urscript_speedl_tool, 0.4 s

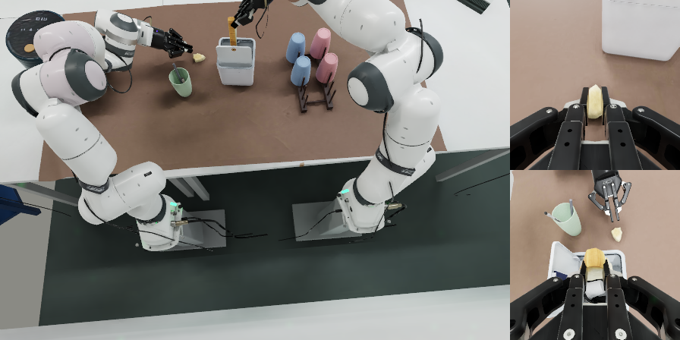R -76 846 801, -68 73 -12, 5 20 98, 22. L -281 1027 837, 81 57 10, 13 -1 -99, 16. Camera 1098, -1 96 29, 100 1 0

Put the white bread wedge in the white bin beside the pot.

speedl(in_tool([0.036, -0.009, 0.044, -0.05, 0.04, -0.17]), a=5) # right
rq_move(255) # right
speedl(in_tool([0.000, 0.000, 0.000, 0.00, 0.00, 0.00]), a=5) # left
rq_move(209) # left
